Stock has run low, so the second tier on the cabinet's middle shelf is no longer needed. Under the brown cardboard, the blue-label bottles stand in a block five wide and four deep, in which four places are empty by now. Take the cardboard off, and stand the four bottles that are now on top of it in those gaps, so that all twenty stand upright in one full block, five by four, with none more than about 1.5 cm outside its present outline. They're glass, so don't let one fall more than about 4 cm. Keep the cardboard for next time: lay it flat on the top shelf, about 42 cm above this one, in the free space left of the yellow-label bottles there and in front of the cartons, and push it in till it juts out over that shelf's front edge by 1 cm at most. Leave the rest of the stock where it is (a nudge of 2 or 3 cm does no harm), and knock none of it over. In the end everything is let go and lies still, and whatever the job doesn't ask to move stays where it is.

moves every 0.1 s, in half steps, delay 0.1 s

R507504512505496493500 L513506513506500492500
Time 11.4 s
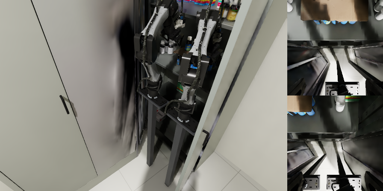C541 R585606446533590528565500424093 L547604492537588530564499423094

R518508524513494487500 L526512522513500484500
R529512541521488478500 L545518538522500474500
R539510553528484469500 L561512548531500462500
R546504565535482463500 L574504558537500454500
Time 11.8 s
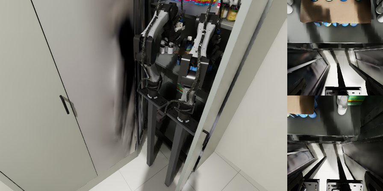C541 R586610449535587533568501426093 L549609494540585533564499423094

R553498573538482461500 L581496566542500450500
R555492579541482458500 L584490570545500447500
R555488582544480459500 L584484573546500446500
R551484583545480460500 L584478573546500446500
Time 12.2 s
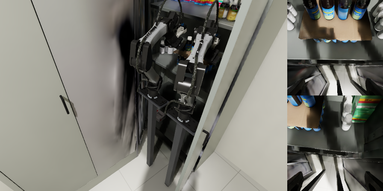C541 R593616458545574549574500433093 L559617502555569546565499424094

R547476578545480463500 L579470567545502447500
R535468567540482470500 L565460553538502455500
R530466558538484471500 L551452543535502461500
R526466554535484473500 L544448534532502466500
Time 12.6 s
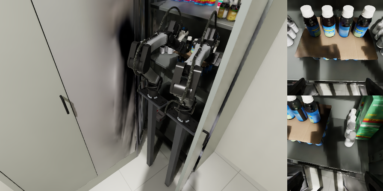C541 R599618465549562561578500437093 L567620510564554554565499424094

R523472546532486476500 L537460526525502471500
R519470542529488479500 L531468519521502475500
R512468534524490482500 L523472515516502482500
R511470529521490485500 L516472510513502487500
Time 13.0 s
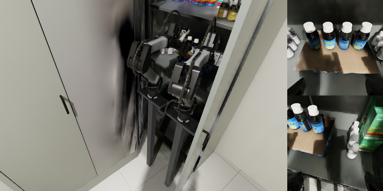C541 R602618471551550571581501441093 L571618513569541559565500424094

R512474527520492486500 L512474505509502490500
R512484524517492486500 L510480502508502491500
R510488525515492487500 L508482501506502492500
R511488522515492487500 L507486499505502493500
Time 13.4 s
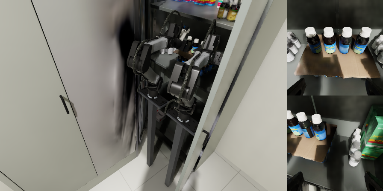C541 R603617473551544574582501443093 L572617514570538560565500424094

R508484519512494490500 L506488501503502495500
R506482513511496491500 L504492499
R503482510508496494500 L502496499
R501486507506496495500
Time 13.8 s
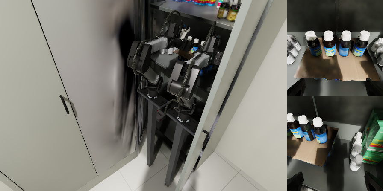C541 R604617475550540577583501445093 L573615515571535561565500424094

R502490506505498496500
R502490506505498496500
R501492504
R501496502
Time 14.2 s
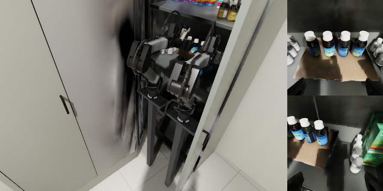C541 R605616476550537578584501446093 L573615514572535560564500423094

hold
hold
hold
hold
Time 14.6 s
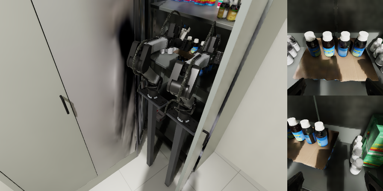C541 R605616476550536578584501446093 L573615514572535560564500423094

L506504526503502497460
L511506554505504493460
L514508579508506491475
L519506591511508491500
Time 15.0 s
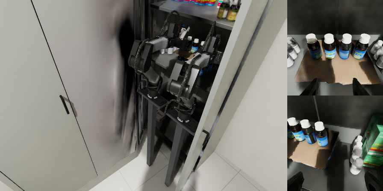C541 R605616476550536578584501446093 L573615518573533560564499423054

L523496585514512489500
L524480579520512486500
L524462576524512485500
L523456572524510485500
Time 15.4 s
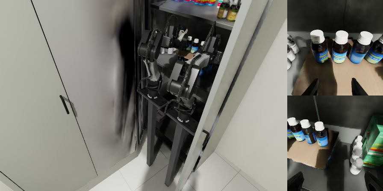C541 R605616476550536578584501446093 L575623532575533557562495422051

L518454563523510486500
L514458545521508491500
L511464538518506490500
L511468535515506493500
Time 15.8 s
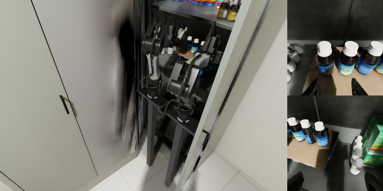C541 R605616476550536578584501446093 L578622540578526556559496420051

L508474535513504494500
L505476535512502495500
L506478532512502495500
L506478532510502497500
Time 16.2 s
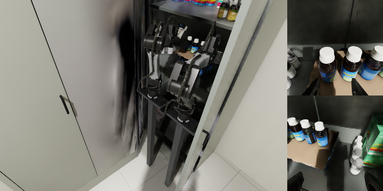C541 R605616476550536578584501446093 L579621543580523556558497418051

L504480533509502495500
L503480529507502496500
L502482522507500496500
L503482516507500499500
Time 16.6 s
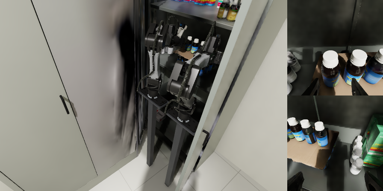C541 R605616476550536578584501446093 L579621546581521555557497418051

L502482514507500499500
L500484513
L500484513
L499488511
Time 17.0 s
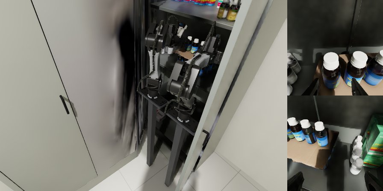C541 R605616476550536578584501446093 L580620547581520555557498418051

L499494508
hold
hold
hold
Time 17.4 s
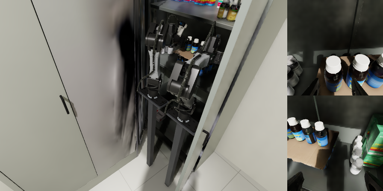C541 R605616476550537578584501446093 L579618548581519556557499418051

hold
R505502527503500497460 L515502511
R508504556506502495460 L528502524
R514506582511502494475 L536504530
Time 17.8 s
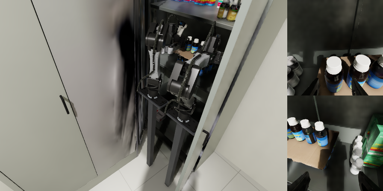C541 R605616477550536579584500446064 L580618549581519556557500418051

R518500594515506490500 L536504527
R526490590518508490500 L534502522
R527470589525510487500 L531500519
R528462594528510487500 L528500518
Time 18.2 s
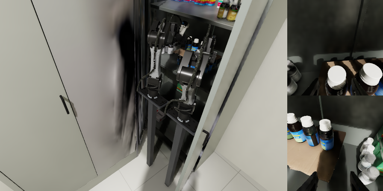C541 R606624492549537579585498447050 L585619554581519555556500417051

R527454595530510486500 L527504517
R525450593530508486500 L519504510499496498495
R524450589530508486500 L509504505497496500495
R520452564527508488500 L506502501496496498492
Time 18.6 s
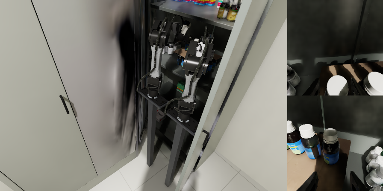C541 R608625504552531580584498446050 L588619556581519555556501417048

R512456539522506492500 L506502501496496498494
R507458518516506494500 L504504499496498498460
R506460513515504496500 L504504499497498500460
R505466512513504497500 L504504499497498500471
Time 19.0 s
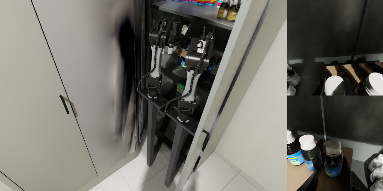C541 R610623509554525580583498445050 L588619556581518556557501418030

R503470513512504498500 L504504499499498498471
R503476510509502498500 L502476499499500498471
R504488507 L500450500
R503502503 L471450509500490500490
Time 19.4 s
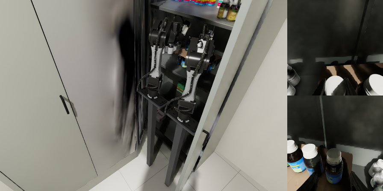C541 R610618510555520581583499444050 L589619557580519557558499418030

R501506502 L440454516502482499490
R500506500 L419468515503476500490
L403472521504470499490
L397482520504468499490
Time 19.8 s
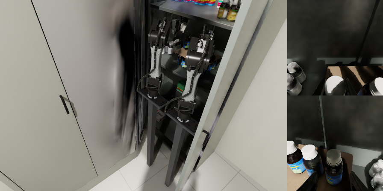C541 R610619511556520581582500443050 L583615560576520562563498423030

L399490519503470500490
L422490513503476500490
L422486513506476501490
L419486512506476501490
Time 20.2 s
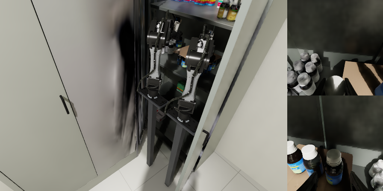C541 R610619511556520581582500443050 L569616564566521572574498433030

L403486515507472499490
L421482511507476499490
L430498509507478499490
L438512510510480500490
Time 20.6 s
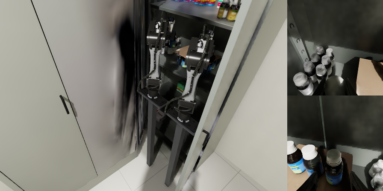C541 R610619511556520581582500443050 L558618568556523580582498443030

L432528512510478500490
L445544512510482500490
L466556512512488498490
L486570509512494498490
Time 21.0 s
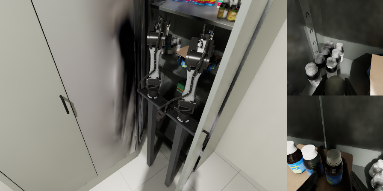C541 R610619511556520581582500443050 L550625569548523584587498451030

L491546505513496500490
L494530505516498500490
L495512507520498499490
L497516505517500499490
